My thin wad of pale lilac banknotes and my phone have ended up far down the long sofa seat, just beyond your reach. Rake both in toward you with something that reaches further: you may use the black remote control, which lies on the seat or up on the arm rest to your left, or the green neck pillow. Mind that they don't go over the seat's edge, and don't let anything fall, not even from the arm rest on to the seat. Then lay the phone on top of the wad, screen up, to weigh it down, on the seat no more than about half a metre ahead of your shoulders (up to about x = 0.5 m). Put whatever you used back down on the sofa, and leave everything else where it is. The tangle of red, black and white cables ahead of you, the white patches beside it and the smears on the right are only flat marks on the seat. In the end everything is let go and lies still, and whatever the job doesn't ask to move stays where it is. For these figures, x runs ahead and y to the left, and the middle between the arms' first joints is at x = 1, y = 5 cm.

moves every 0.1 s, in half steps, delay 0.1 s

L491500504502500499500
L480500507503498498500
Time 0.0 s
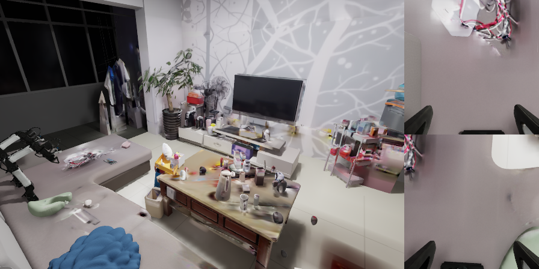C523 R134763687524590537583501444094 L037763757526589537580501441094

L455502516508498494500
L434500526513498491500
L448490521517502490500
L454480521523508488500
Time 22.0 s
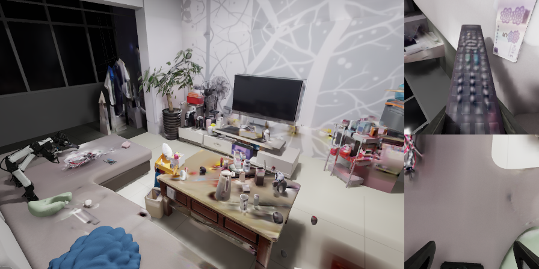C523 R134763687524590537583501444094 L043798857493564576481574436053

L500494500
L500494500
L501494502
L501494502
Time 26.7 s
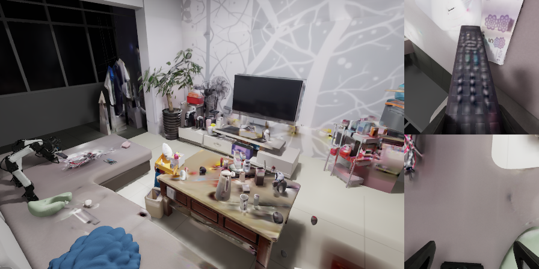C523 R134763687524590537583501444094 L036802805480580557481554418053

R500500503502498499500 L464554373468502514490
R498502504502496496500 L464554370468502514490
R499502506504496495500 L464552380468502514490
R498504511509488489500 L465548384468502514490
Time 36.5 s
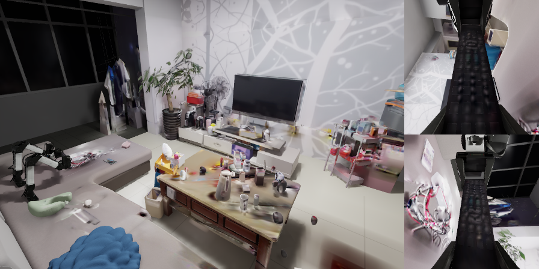C523 R119785741441503581507401509045 L095786764597506475492599493053

R503496500 L498498497
R503496500 L498498497
R503496500 L498498497
R502496499 L498500497
L499500496
L499500496
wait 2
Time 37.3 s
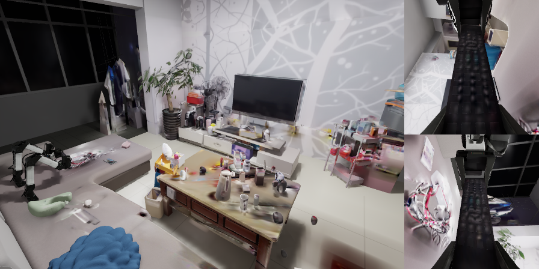C523 R119785741441504581506401509045 L095786764597506474492599493053

hold
L498500497500502500528
L498500497500502500528
L499500498500502500523
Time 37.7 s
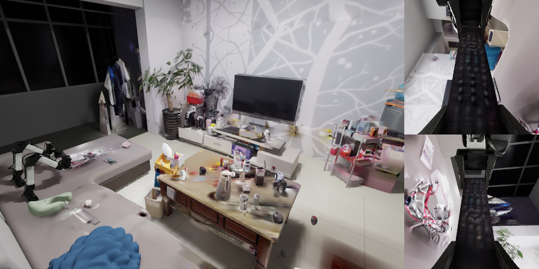C523 R121785742446505584503400507045 L095785762595505471493599493078

R489498491499490508490 L501502509
R483498487497486510490 L503504515501492502500
R482498489497486510490 L503504515501492502500
R482502489497486510490 L499504513501492502500
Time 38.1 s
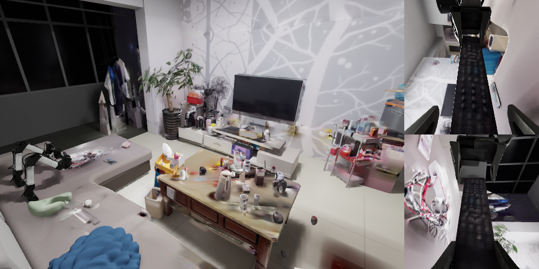C523 R121785742446504584502400506045 L094785761595505469493599493079

R486502491496490508490 L495502511501492502500
R498506497496496505490 L481502504498492501507
R510510503495504504490 L468500496498494501507
R533514518494516502490 L457498492498494504508
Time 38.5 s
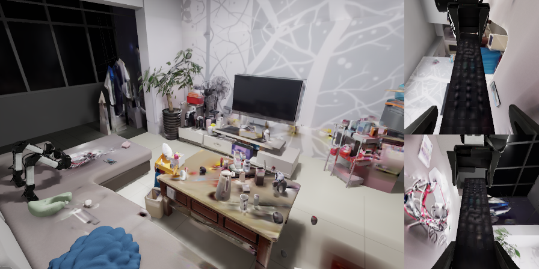C523 R120784741443503582504400507045 L093787760595505470492599491085

R554516530493528500490 L451486494498494504505
R579520544492540499490 L454490491493494510506
R601526553489550498490 L459500488483494515500
R591534547487546499490 L469510488482496516500
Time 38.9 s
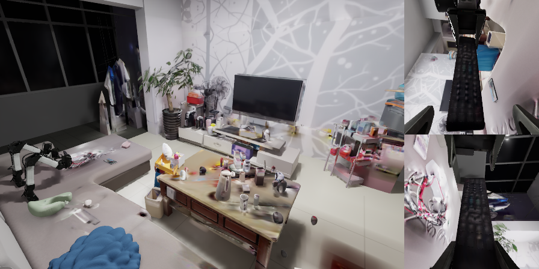C523 R124783744449503586503400506045 L088785760596507474490599491092

R596542546484548502490 L475516493477492519500
R600544548484550502490 L479516498473490524500
R591540543487544499490 L484508502477490522500
R596540544486548498490 L483502507478488524500
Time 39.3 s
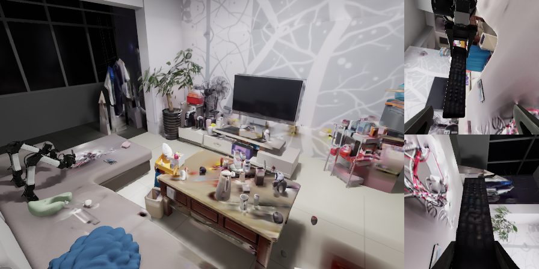C523 R136785751469507595504400509045 L085789758595515474479595478093

R599542544486550498490 L484502509476486528500
R588536539488544497490 L484500509478486524500
R592538542488546497490 L485502506477486527500
R596540544485550496490 L484504505474486529500
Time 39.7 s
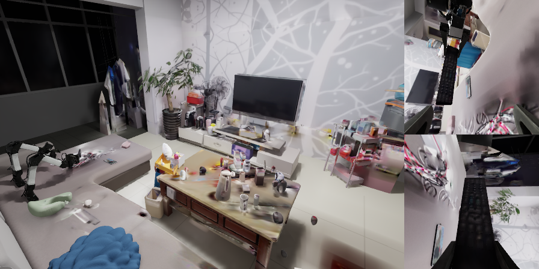C523 R146787755487511599505401511045 L084791758594523477470589466093

R586536539488542497490 L486498508478488524500
R587538541488544497490 L485500506474488526500
R587540545486546495490 L485506503471486528500
R575536542488540497490 L485506503474488526500
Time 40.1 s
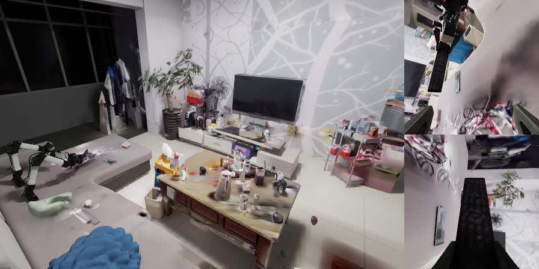C523 R158789761506514599506401514045 L083792759592532478461581456093

R581536540488544497490 L487510502468486528500
R588536539486548495490 L487512502465486530500
R578532535489542495490 L488512501467488526500
R582536537488546497490 L488518501464486529500
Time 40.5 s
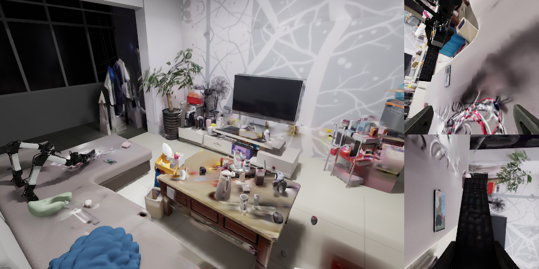C523 R167791766522517596507402516045 L082792759589540480456573448093

R586538536488548497490 L487528499458484533500
R576532533489542495490 L490526500462486530500
R579536534489542495490 L490526500461486531500
R583538536488544497490 L489526495458486533500
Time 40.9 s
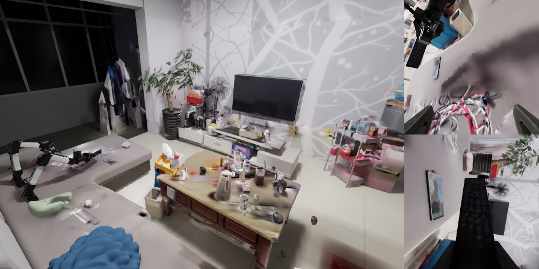C523 R178793772540520589508402518045 L080794760585549480451559436093

R568534532490536497490 L492522496462488530500
R565540532490534497490 L491524491459488532500
R564548537490532500490 L489526488456486535500
R568548549492528499490 L489528488453484537500
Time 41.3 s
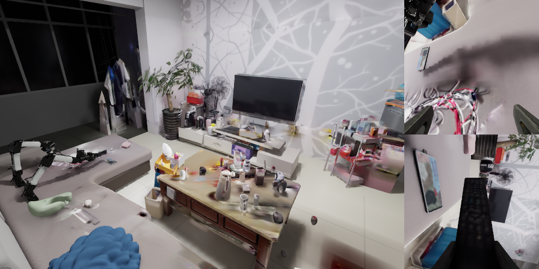C523 R189795778553521582509402519045 L079797761579557477448543426093

R559554546492522499490 L488528487453484537500
R545554534490518500490 L488524487459486532500
R534552530491514501490 L491520487462488530500
R527544527493510500490 L491518487467490526500
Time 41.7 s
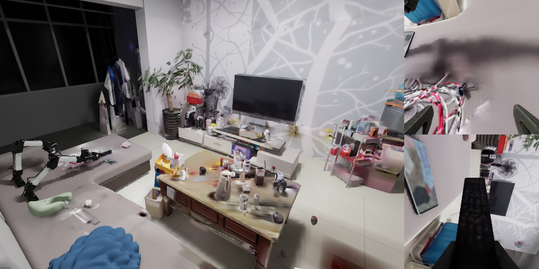C523 R196798784558522579510402520045 L078799761573563474448526419093

R521540525494508499490 L493516488469492522500
R518538521494508499490 L492514486473492520500
R516538518494508499490 L492512486474494519500
R512536516494508499490 L495510486476494515500
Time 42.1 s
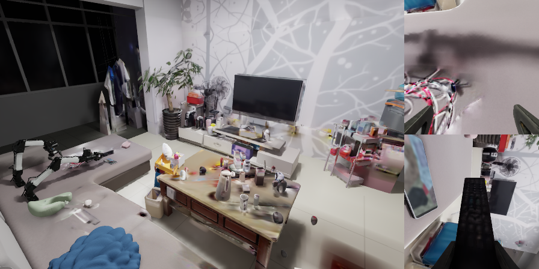C523 R199800788559522578510403520045 L077801761568567470449514415093

R511538515494506499490 L496510488478494514500
R511538515494506499490 L496512488478494514500
R512536516494506499490 L497510490479494515500
R508536511494506499490 L499508491481496511500
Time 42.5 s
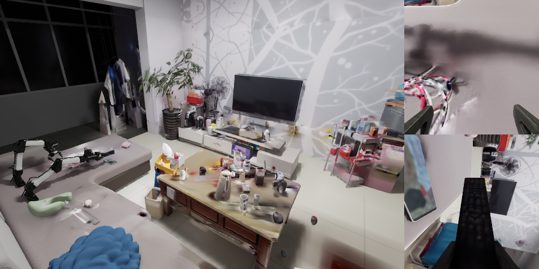C523 R201801790559522578510402520045 L077802761566568469451508413093

R505536506493506500490 L497506490483498510500
R501536502493506500490 L497506490484498509500
R501530502494506499490 L497506490486498508500
R502528503496506498490 L497506490486498508500
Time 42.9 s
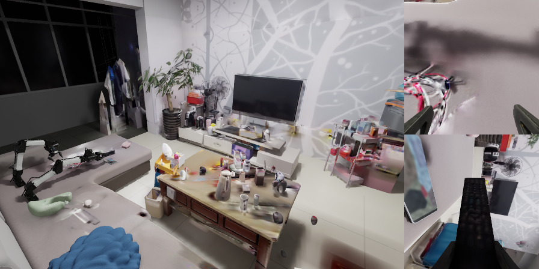C523 R201802790559523578511403521045 L077802761565569467451505413093

R502528503496506498490 L499506491489498505500
R502526503496506498490 L500504493492498503500
R501520502 L499500496
R500506500
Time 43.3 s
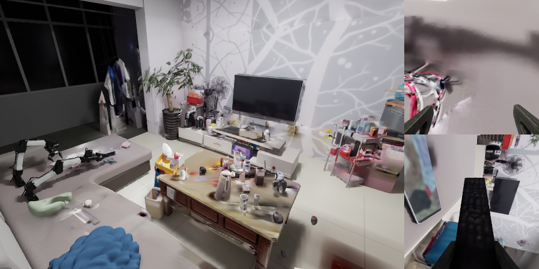C523 R201807791560525576512403523045 L077803760563569465452499412093

R502490499
R502486499
R503486500
R503488500
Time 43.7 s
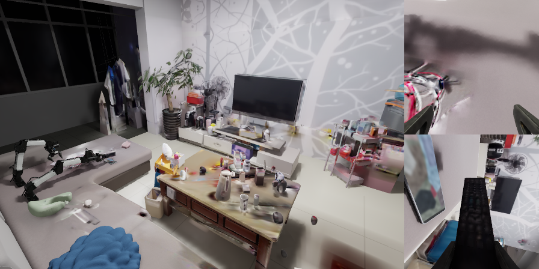C523 R201808791561526575512403523045 L077803759563569465452499412093

R502488499
R500494500
hold
hold
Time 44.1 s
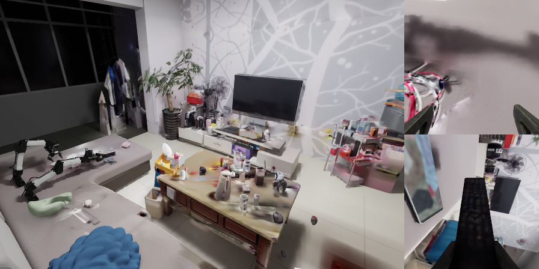C523 R201806791561525575511403523045 L077803759563569465452499412093

hold
hold
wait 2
R502494499
R500490500
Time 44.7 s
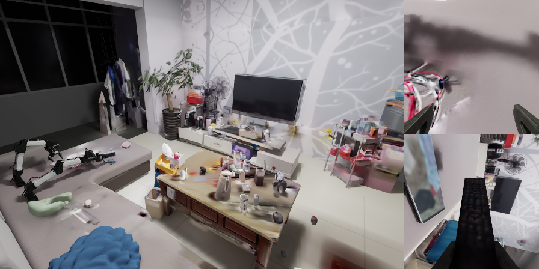C523 R201808791561526575511403524045 L077803759563569465452499412093

R500488500
R500488500
R500486500
R500484500
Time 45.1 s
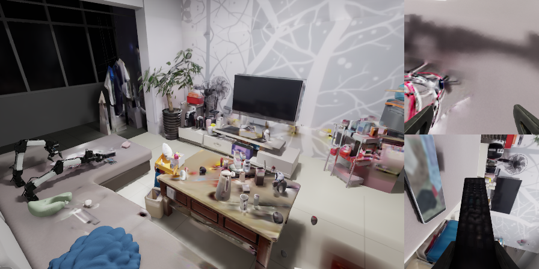C523 R201808791561526575511403524045 L077803759563569465452499412093

R500484500
R498496501501498502490
R497506502
R491526504496498505490
R483546507493498508490
R475562511490498510490
R466578515487498512490
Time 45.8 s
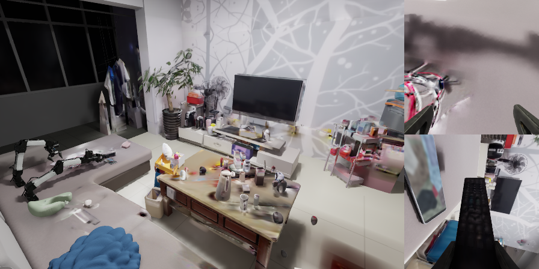C523 R201810791561526575512404524045 L077803759563569465452499412093

R465592510483498515490
R467608502479498518490
R476626491474500522490
R481632481471502524490
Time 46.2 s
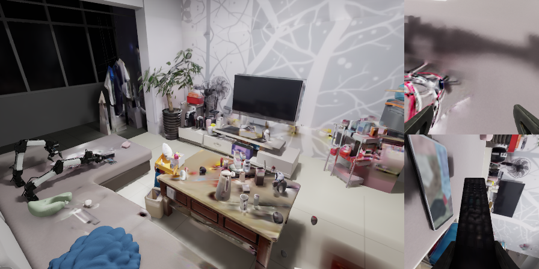C523 R197815793558531575514405528045 L077802759563569464452499412093

R483626477471502524490
R481634474469502525490
R478622469467502526490
R474616462464504526490
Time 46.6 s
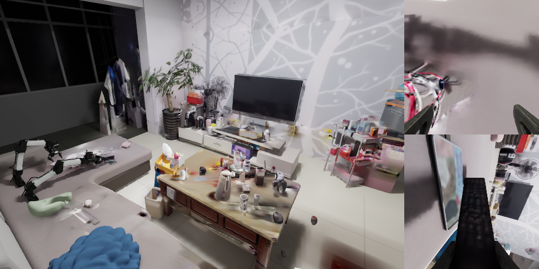C523 R196818792558535574516406532045 L077802759563569465452499412093

R470612455461504528490
R465608449456504532490
R464604444455504533490
R463600443453504534490
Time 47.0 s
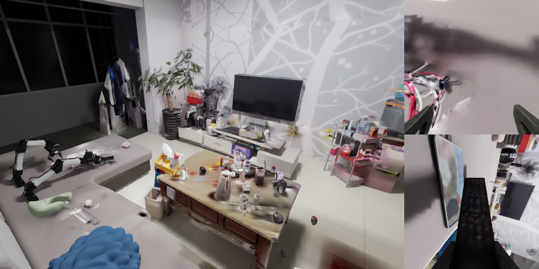C523 R195817790557537573518407533045 L077802760564569465452499412093

R461596440450504534490
R460596438450504534490
R458596436450506534490
R457594435450506534490
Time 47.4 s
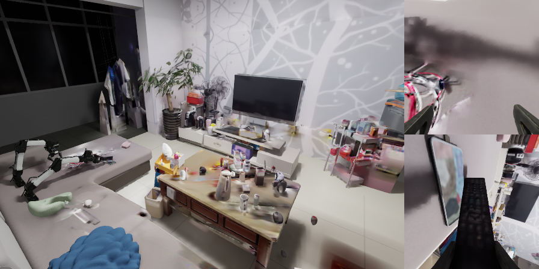C523 R193814787556544570522411539045 L077803760563569465452499412093

R457594435449506535490
R456592433449506535490
R453588433449504532490
R450586428448504533490
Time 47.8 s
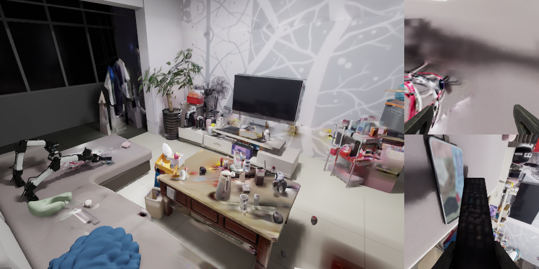C523 R192812785555549568525413543045 L077803760563569465452499412093

R448586426448504533490
R447586425448504533490
R446584423448504533490
R443584423448504533490
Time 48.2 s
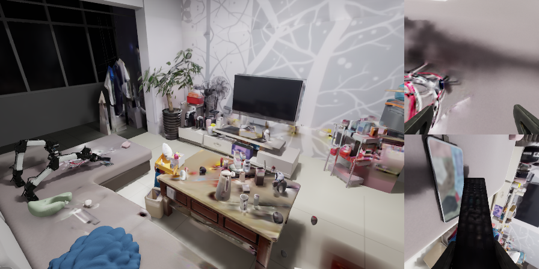C523 R190809781553557563529418549045 L077803760563569465452499412093

R442582421448504533490
R441582419448504533490
R439580416448504533490
R437578414446504535490
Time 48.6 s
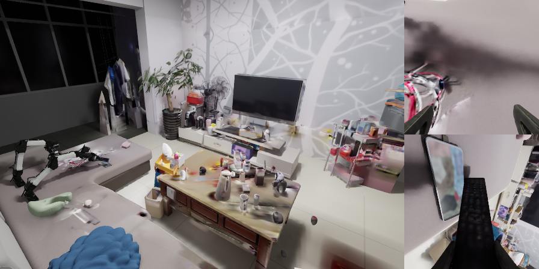C523 R187807777551563559532422554045 L077803760563569465452499412093

R436578413446504535490
R435578411445504533490
R441568419452504530490
R447558427459502525490
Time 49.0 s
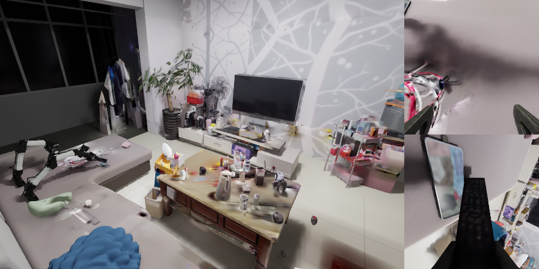C523 R184805773549568555536427559045 L077803760563569465452499412093

R463536450476502515490
R477514472492502506490
R500490493503502498490
R522462513515502489490
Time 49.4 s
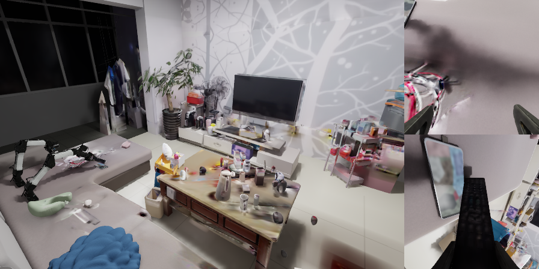C523 R182804770548570553536429560045 L077803759563569465452499412093

R534448520519502489490
R543440521519502489490
R532454516513500491490
R526492506
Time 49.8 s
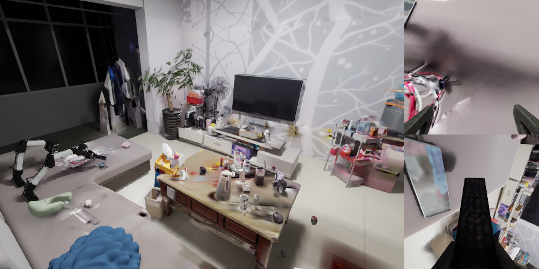C523 R186790774554557562529418550045 L077803759563569465452499412093

R515548497492500506490
R508564494487500509490
R506564495487500509490
R506564495487500509490
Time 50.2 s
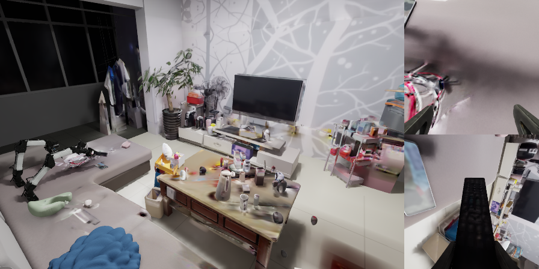C523 R187788775555555563528417548045 L077803759563569465452499412093

R504560492487500509490
R500544490490500507490
R498518494495500504490
R496500498
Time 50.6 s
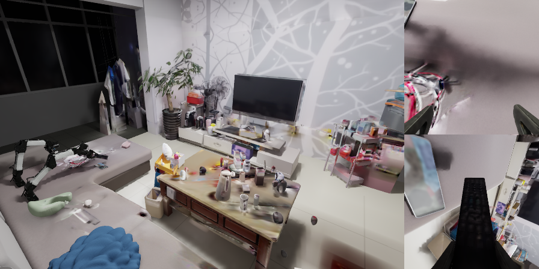C523 R188796774554560559531421552045 L077803759563569465452499412093

R494500499
R494500499
R496500498
R497496500
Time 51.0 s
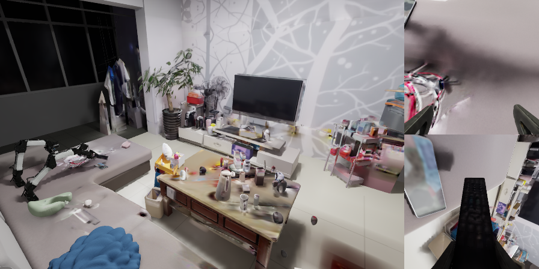C523 R188797774553561559532421553045 L077803759563569465452499412093

R498490501
R498486501
R498486501
R498486501
R498486501
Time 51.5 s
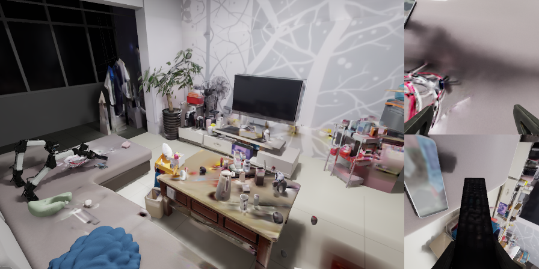C523 R188798773553562558532422553045 L077803759563569465452499412093

R498484501
R498486501
R501484502
R501484502
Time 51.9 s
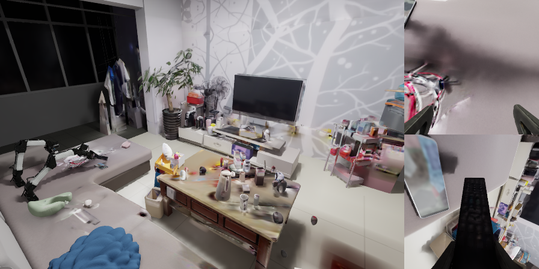C523 R188798773553562558532422554045 L077803759563569465452499412093

R501482502
R501482502
R492486493497500502490
R482490486492502506490
R473506490489502508490
R469524495487502509490
R466538495484504509490
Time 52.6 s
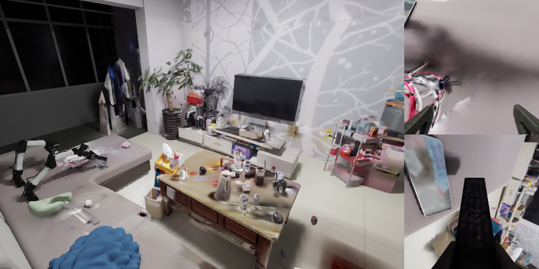C523 R186800772551565556534425556045 L077803759563569465452499412093

R467552492481504511490
R470568482477504517490
R474582472473506517490
R480584465471506518490
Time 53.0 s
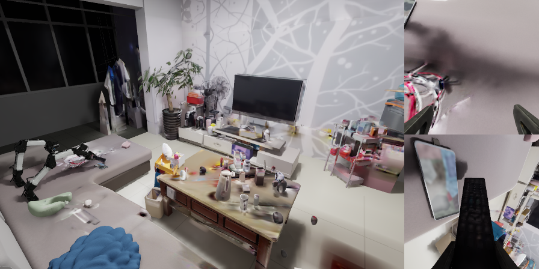C523 R182803772547570553536429561045 L077803759563569465452499412093

R480584463471506518490
R477580462471506518490
R474582457470506520490
R468582446465508520490
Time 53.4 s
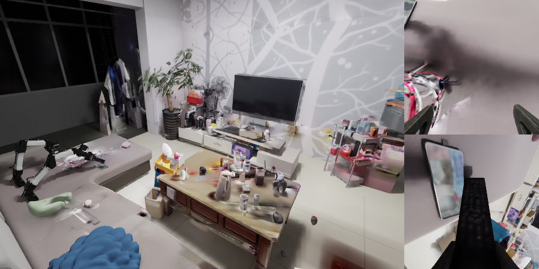C523 R181804771547572552537431562045 L077803759563569465452499412093

R464580440462508523490
R456576430459506525490
R451572422454506526490
R446568416453506527490
R445568414453506527490
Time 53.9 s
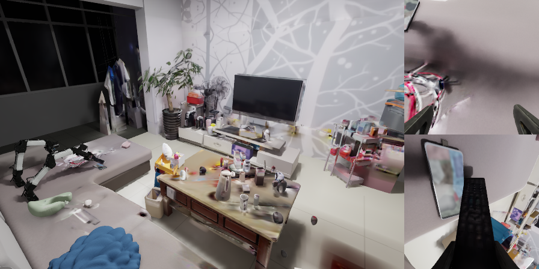C523 R179802767545575549539435565045 L077803759563569465452499412093

R445566414452506525490
R443566415452506525490
R443564415452506525490
R443564415452506525490
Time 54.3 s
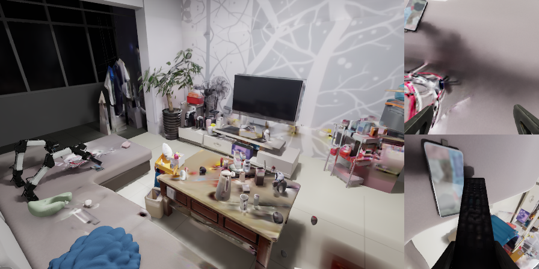C523 R177801763543579544542440568045 L077803759563569465452499412093

R442562414453506527490
R442560411453504527490
R432560396451504528490
R424560382452504525490
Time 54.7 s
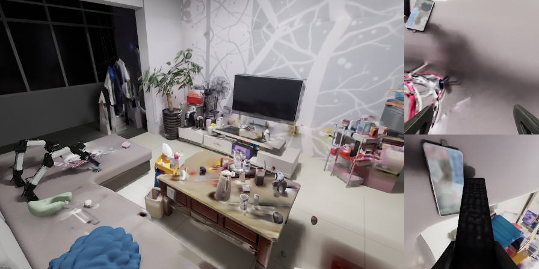C523 R173799757539584538544447572045 L077803759563569465452499412093

R417562370455504523490
R417564370459504522490
R433566395464504519490
R438568404469504515490
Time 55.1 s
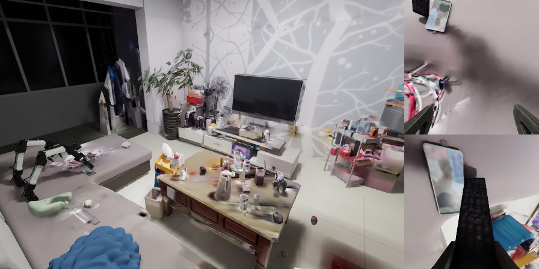C523 R163798742536588531547454576045 L077803759563569465452499412093

R439570403471504514490
R442568406469502515490
R436566398467502516490
R434568397469502515490
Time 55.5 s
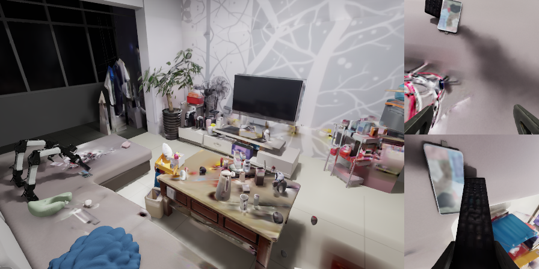C523 R158798734536588532547453575045 L077803759563569465452499412093

R438568402469502515490
R436566396467502516490
R435566394467502516490
R440566400467502516490
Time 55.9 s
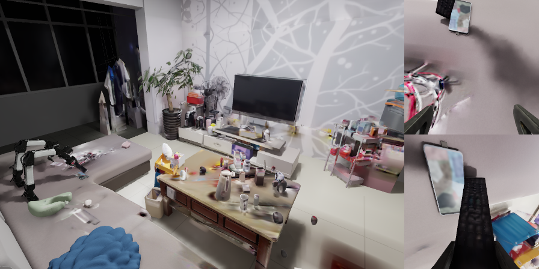C523 R151798725537587532547453575045 L077803759563569465452499412093

R435564394466502518490
R434564392466502518490
R441564402466502518490
R445558409467502516490
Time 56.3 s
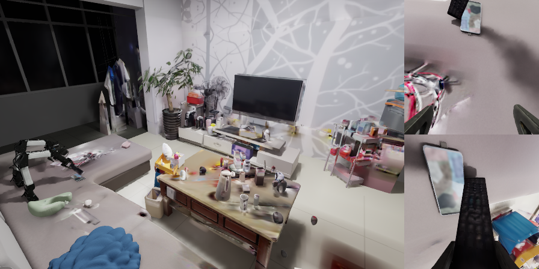C523 R145798715537587532547453575045 L077803759563569465452499412093

R451554417470502517490
R466534440480502510490
R484514467488502504490
R502488496494502499490
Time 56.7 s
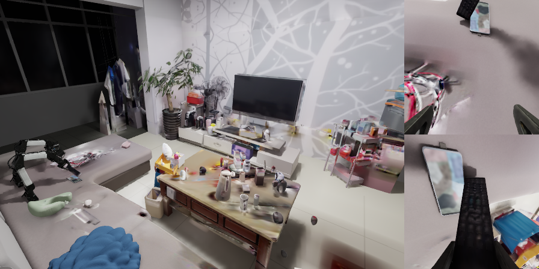C523 R142798710537587532547453575045 L077803759563569465452499412093

R516464515504502495490
R523430525505504494490
R524408527505504494490
R521432509506512501490
